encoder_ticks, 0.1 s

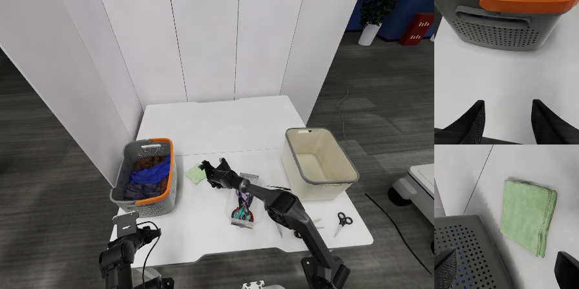R joints 42 138 -108 -4 13 92, 493 114 101, 60 51 -61, -45 -42 -79, 84. L joints 17 37 -33 -7 56 10, 173 347 216, 56 11 -82, 18 -98 0, 41. Camera -94 70 936, 69 -3 -73, -7 -100 -3
2530,3623,818,2005,2194,3098,84,2239,2469,1677,1973,2683,2156,41

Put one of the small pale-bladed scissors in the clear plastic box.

2528,3490,897,2045,2280,2983,85,2239,2469,1677,1973,2683,2156,41
